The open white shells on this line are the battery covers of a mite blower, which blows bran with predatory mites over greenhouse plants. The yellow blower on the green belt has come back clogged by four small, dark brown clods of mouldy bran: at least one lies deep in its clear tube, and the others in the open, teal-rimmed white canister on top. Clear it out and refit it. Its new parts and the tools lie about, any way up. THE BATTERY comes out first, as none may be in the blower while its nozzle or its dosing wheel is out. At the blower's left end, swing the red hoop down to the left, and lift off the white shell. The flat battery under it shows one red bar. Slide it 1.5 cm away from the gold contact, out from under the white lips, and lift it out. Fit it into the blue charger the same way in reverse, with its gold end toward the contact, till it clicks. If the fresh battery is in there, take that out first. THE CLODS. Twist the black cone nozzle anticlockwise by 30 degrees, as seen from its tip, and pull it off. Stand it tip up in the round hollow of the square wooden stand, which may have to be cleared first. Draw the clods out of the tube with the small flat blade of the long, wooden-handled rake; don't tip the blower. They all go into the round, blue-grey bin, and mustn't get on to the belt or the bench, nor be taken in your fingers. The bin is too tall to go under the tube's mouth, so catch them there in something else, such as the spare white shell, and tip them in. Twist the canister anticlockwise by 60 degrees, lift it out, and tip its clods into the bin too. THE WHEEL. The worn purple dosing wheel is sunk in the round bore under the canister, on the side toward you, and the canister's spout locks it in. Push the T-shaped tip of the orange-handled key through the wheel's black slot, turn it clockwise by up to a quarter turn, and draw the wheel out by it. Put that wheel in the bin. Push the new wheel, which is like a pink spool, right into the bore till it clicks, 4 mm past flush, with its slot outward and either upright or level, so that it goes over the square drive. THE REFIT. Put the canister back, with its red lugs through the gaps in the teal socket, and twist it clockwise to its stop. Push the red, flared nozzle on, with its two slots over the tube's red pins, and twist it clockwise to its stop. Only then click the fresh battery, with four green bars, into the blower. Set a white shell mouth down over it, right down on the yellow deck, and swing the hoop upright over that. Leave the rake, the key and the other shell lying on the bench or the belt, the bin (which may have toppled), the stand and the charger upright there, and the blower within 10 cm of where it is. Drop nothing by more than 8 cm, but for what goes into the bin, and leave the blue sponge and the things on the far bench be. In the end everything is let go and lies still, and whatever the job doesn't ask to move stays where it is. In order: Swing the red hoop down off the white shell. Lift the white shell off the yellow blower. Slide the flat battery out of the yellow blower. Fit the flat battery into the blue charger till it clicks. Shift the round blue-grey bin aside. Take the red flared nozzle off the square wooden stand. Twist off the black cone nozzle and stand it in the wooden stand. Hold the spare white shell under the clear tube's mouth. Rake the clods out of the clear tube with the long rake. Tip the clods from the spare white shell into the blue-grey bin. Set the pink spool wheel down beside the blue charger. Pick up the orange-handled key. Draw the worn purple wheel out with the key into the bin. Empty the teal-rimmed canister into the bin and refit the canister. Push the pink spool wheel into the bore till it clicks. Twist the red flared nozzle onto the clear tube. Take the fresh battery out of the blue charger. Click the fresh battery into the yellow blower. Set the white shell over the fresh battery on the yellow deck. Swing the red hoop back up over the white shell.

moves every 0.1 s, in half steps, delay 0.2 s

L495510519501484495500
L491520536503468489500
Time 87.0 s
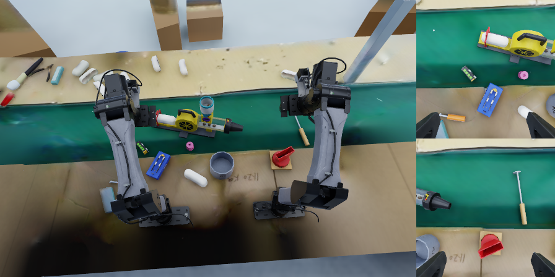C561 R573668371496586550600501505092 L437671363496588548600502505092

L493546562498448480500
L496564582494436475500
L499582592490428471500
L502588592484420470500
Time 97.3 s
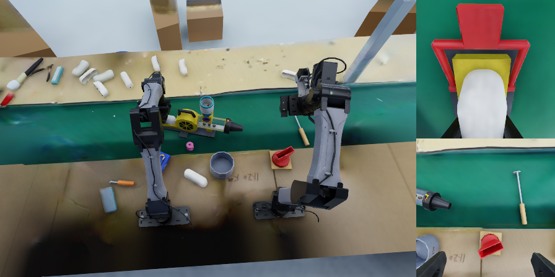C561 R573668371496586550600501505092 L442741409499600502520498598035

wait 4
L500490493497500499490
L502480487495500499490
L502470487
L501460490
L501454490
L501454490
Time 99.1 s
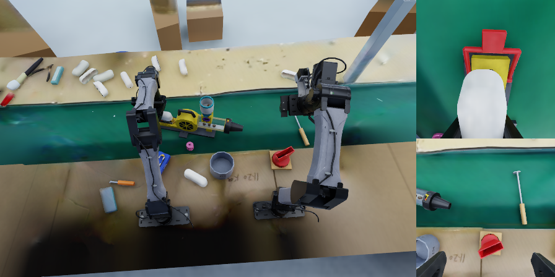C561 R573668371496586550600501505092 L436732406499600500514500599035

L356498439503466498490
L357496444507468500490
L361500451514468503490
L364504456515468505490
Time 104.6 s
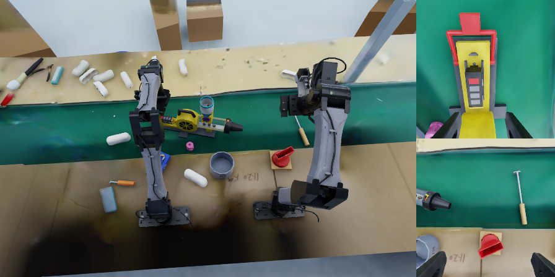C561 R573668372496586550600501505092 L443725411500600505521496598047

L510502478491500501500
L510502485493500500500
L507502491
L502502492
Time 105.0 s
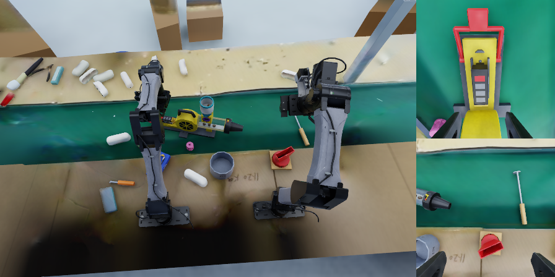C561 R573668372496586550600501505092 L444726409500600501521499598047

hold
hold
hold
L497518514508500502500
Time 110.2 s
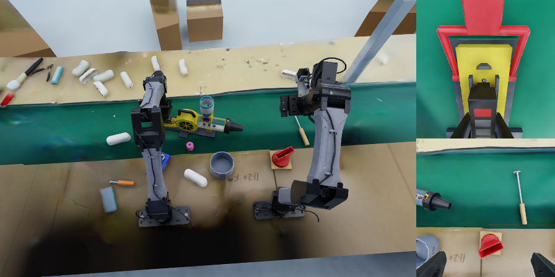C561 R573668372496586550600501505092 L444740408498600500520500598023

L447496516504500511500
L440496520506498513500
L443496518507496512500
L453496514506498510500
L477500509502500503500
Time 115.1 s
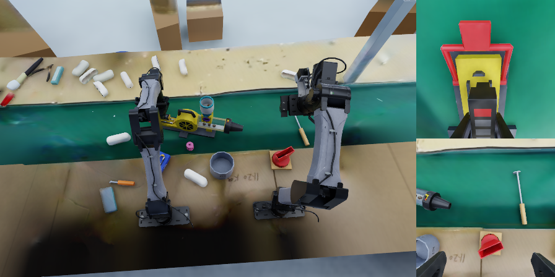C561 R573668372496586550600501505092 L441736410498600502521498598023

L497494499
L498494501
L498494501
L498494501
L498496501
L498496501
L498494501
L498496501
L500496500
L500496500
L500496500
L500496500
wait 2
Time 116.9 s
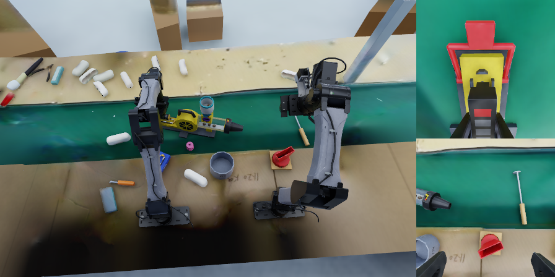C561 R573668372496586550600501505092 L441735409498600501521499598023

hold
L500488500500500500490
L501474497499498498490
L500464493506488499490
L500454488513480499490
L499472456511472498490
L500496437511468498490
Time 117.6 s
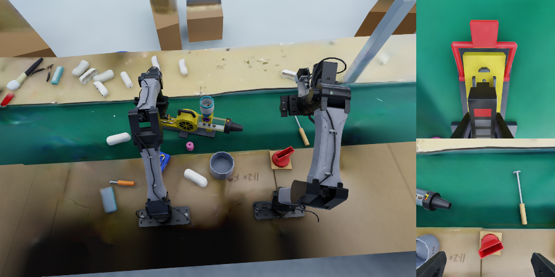C561 R573668372496586550600501505092 L441733408498600501519499598023

L499524421508466498490
L500538418508468498490
L500544446510474497490
L500546472511480498490
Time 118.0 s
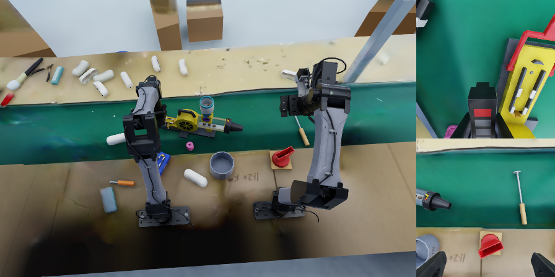C561 R573668372496586550600501505092 L441733391498600499504501600023

L499550503511488498490
L500554512509496499490
L500544516508498498490
L500538516506500499490
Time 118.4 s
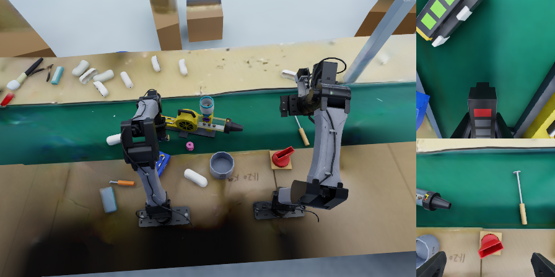C561 R573668372496586550600501505092 L441740381498600498495502600023

L501536513
L502538511
L502534508499500498490
L502530508
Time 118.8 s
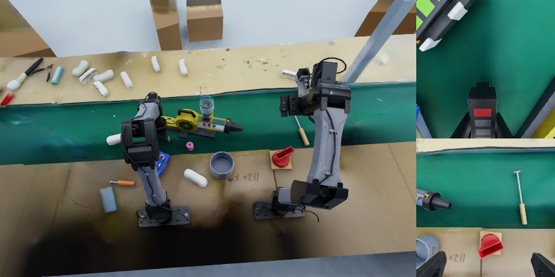C561 R573668372496586550600501505092 L441743381498600500495500600023

L502528508
L502528508
L501528506498500497515
L501528506496500498515
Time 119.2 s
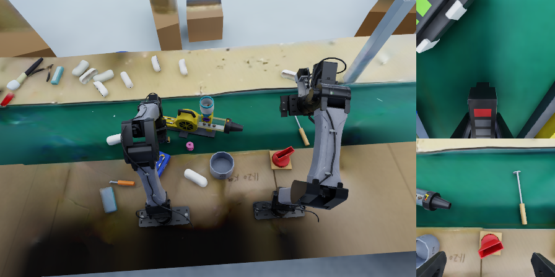C561 R573668372496586550600501505092 L441744381498600501495499600023

L503528505496500498511
L502526503
L502516503
L502506503
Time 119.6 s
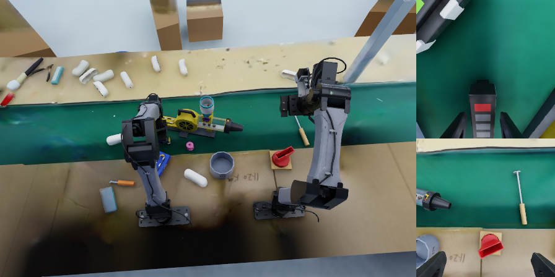C561 R573668372496586550600501505092 L441745382498600500495500600036

hold
hold
hold
hold
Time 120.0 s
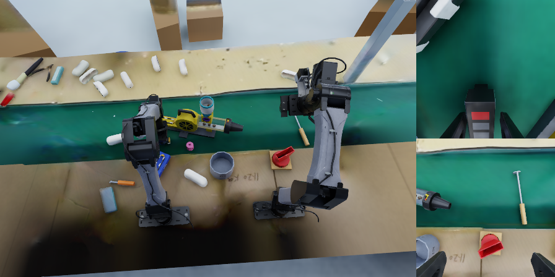C561 R573668372496586550600501505092 L441747382498600500495500600036

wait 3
L500482493497500499500
L502466485493498500500
L502450487495502499500
L502434487495504499500
L502432487497522499500
L500432488500540500500
L500436488503566501500
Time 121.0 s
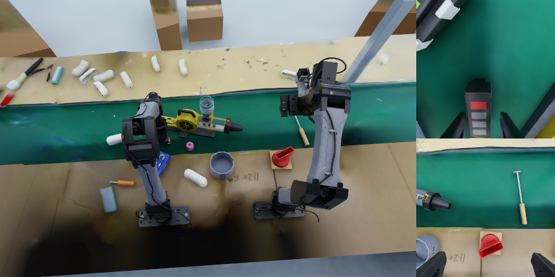C561 R573668372496586550600501505092 L441744383499600498495502600036

L501438490504584500500
L501444490504594500500
L498448489505598501500
L498452489504600502500
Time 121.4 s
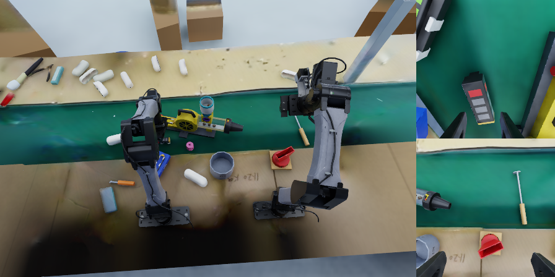C561 R573668372496586550600501505092 L441739383499600499523501597036

L498456489504602502500
L497458488504602502500
L496460489505602501500
L494460487504600500500
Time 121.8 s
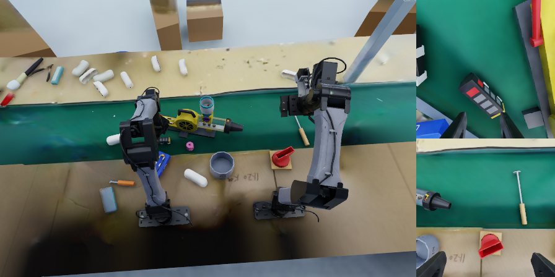C561 R573668372496586550600501505092 L440737382499600500558500581036

L496462486504600500500
L497464483503600501500
L499464482503602501500
L499464479504602500500
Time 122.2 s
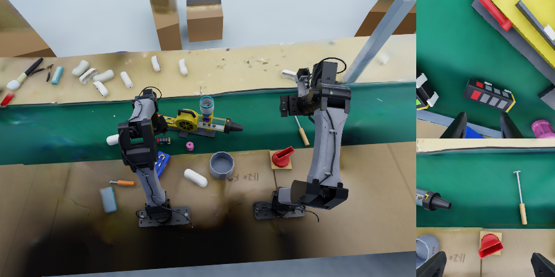C561 R573668372496586550600501505092 L439736382500600501591500542036

L498464478503602498500
L500464477502600499505
L502468473502600499505
L505468474502600499500
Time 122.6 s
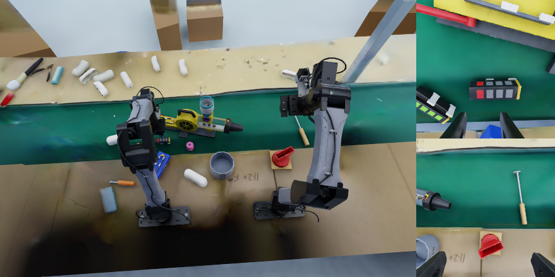C561 R573668372496586550600501505092 L438735381500600502600500503036

L506468475502600499500
L506470475501600497500
L508472474499600498500
L511472479499600498500
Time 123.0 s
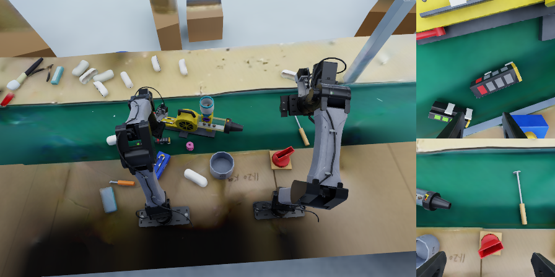C561 R573668372496586550600501505092 L437734380501600502589500454041

L511472484500600500500
L515472493501598502500
L517474501501598502500
L521480508502594503500
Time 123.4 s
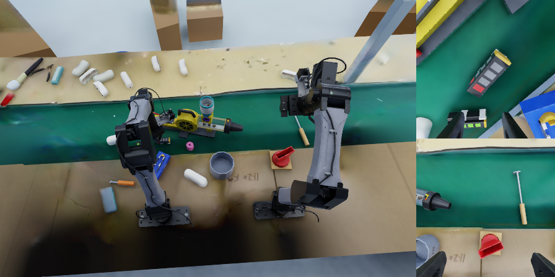C561 R573668372496586550600501505092 L437734379501600500564499423041

L524488513500590504500
L530496510498570504500
L525500511495550503500
L516500504495532503500
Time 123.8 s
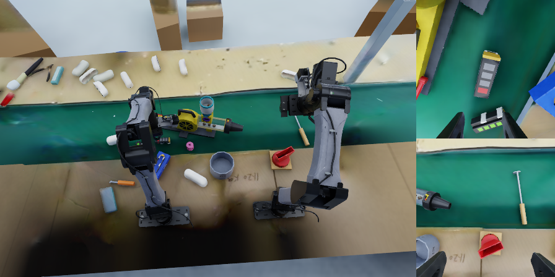C561 R573668372496586550600501505092 L438732381501600502524502403041

L511496498495522503500
L510492494495516503500
L510492494497512502500
L510492494497510502500
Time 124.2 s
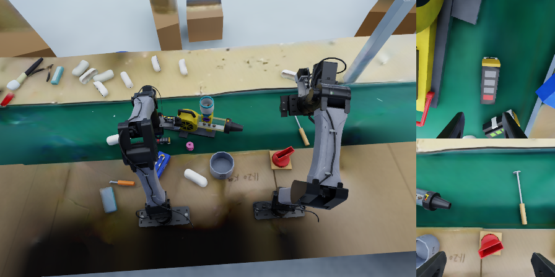C561 R573668372496586550600501505092 L439733382501600501511501401041

L511494491497510502500
L509494492497508502500
L507494491497504502500
L501494495
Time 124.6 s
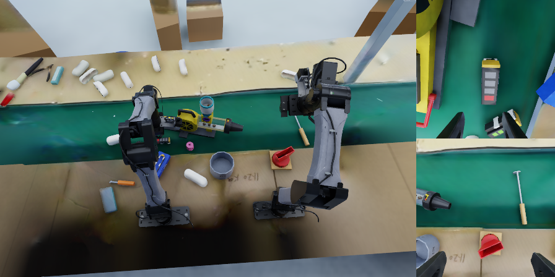C561 R573668372496586550600501505092 L440733383500600501508501400041

L500494496
L499496498
hold
hold
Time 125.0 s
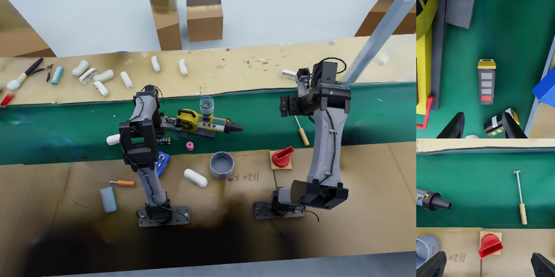C561 R573668372496586550600501505092 L441733382500600500506500400041

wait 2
L502514508506500499500
L505528516510502497500
L507550515510502497500
L507568512510502497500
L508572505504502495500
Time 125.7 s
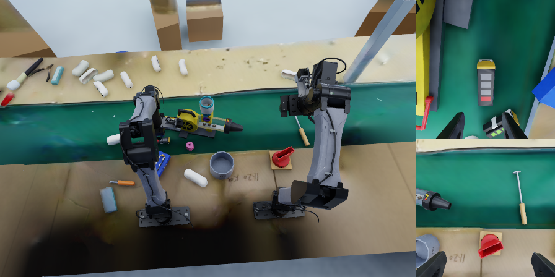C561 R573668372496586550600501505092 L441734382500600500506500400041

L509572499500500496500
L509556504
L508542505
L507528508
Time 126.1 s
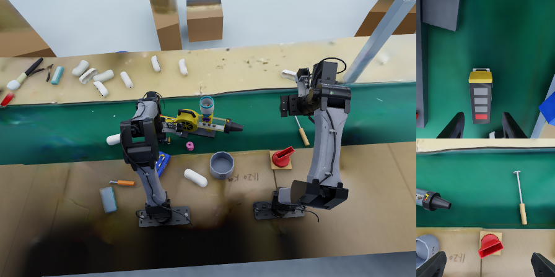C561 R573668372496586550600501505092 L441741380500600499506499400041

L507526508
L508526505
L507526503
L507522503
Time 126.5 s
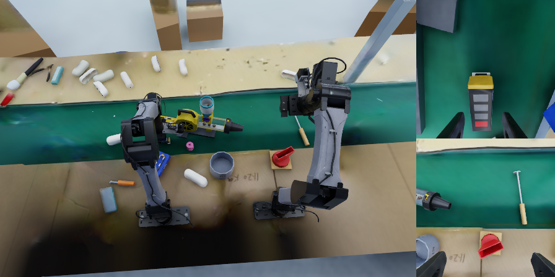C561 R573668372496586550600501505092 L441743380500600499506499400041

L508512505
L506504506
L504500502
hold
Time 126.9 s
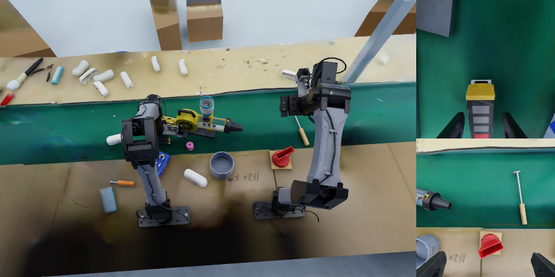C561 R573668372496586550600501505092 L441746380501600499506499400041

hold
hold
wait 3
L499500498498500501460
L499500498498500501460
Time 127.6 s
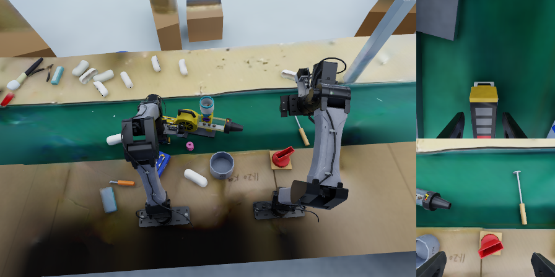C561 R573668372496586550600501505092 L442746381502600500506500400041

L499500498500500500478
L499500498500500500479
L499500498498500501479
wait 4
L499486491496500500490
L501470483493500500490
L500454484493496500490
L501438490496492500490
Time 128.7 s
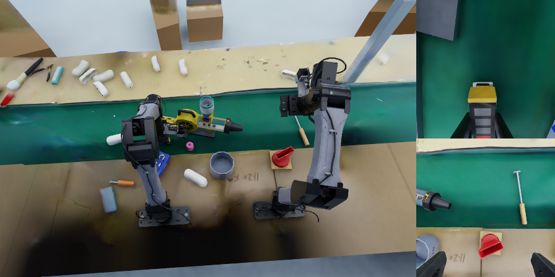C561 R573668372496586550600501505092 L442746381502600500506500400022

L497424488503472501490
L496418477507454503490
L493410446507434503490
L493408422507420503490
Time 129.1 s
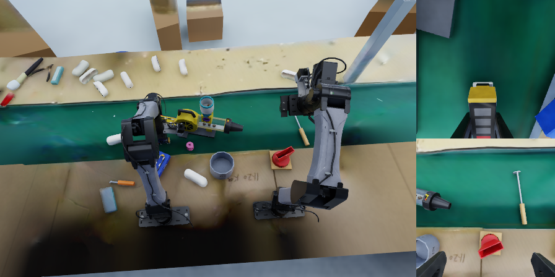C561 R573668372496586550600501505092 L442742379502600496512496401022

L493418395499412503490
L489428385497410502490
L484442388499408503490
L482452392499406503490
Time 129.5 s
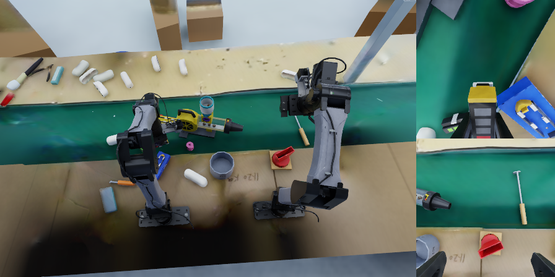C561 R573668372496586550600501505092 L443731368502600499545499411022

L483468410502410503490
L485482425505414504490
L486496445505432504490
L485504463508446505490
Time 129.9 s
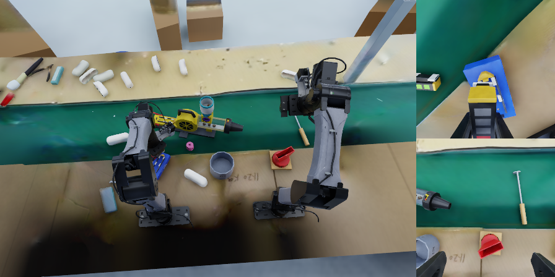C561 R573668372496586550600501505092 L442726353501600499578498438022

L486516476506468506490
L486526485505484504490
L485516502509492507490
L483502515513496506490
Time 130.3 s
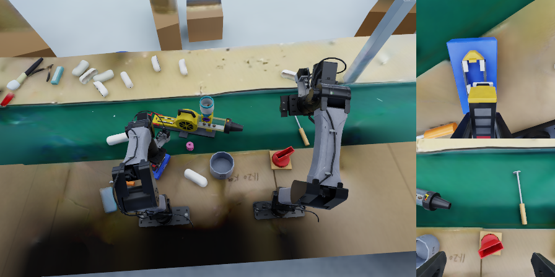C561 R573668372496586550600501505092 L442729345502600495590496457022

L483492522516496507490
L484490519513496506490
L484490516513496506490
L483490515511496507490
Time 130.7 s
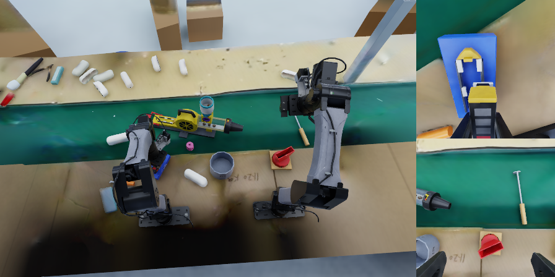C561 R573668372496586550600501505092 L442731344502600495591496458022

L485490514510496505490
L489492509508498505490
L494494506507498503490
L498496504
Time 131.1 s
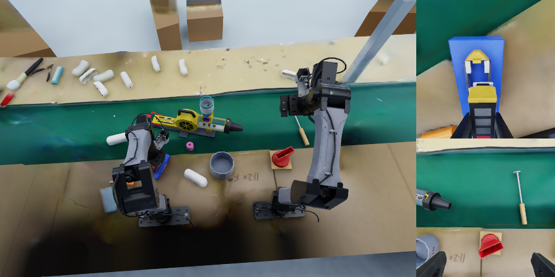C561 R573668372496586550600501505092 L441731345501600498591499459022

hold
hold
hold
hold
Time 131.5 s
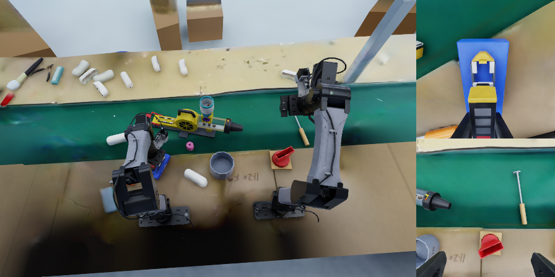C561 R573668372496586550600501505092 L440730346499600501592501460022

hold
L499508503
L499514505
L499520503
L499522498496500498490
L501518497
L500512500
L501510502
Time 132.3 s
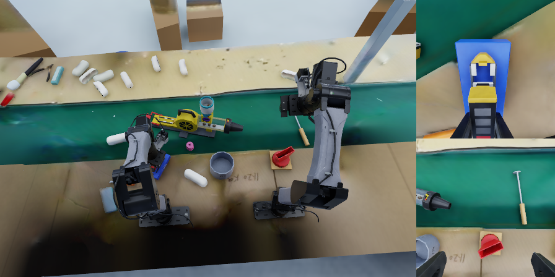C561 R573668372496586550600501505092 L440732346499600501592501460023

L503510501
L502510499
L502510499
L502508499
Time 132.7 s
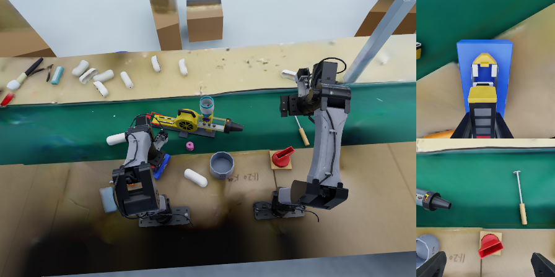C561 R573668372496586550600501505092 L440732346499600501592501461023

L502504499
hold
hold
hold
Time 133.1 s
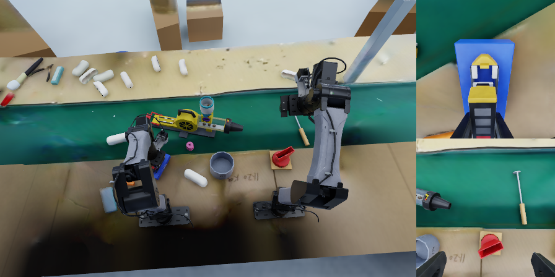C561 R573668372496586550600501505092 L440733346500600500592500461023

L504502500
L504504500
L504506500
L505506501
L504508502
L504508502
L504510502
L504508502
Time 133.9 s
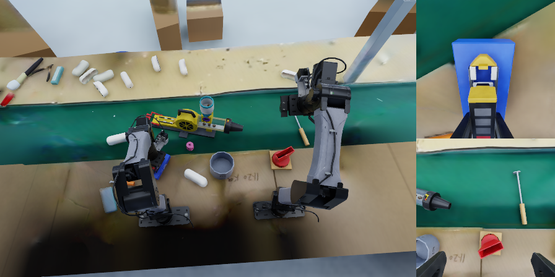C561 R573668372496586550600501505092 L440734346500600499592500461023

L504508502
L504510502
L500500500
L500500500
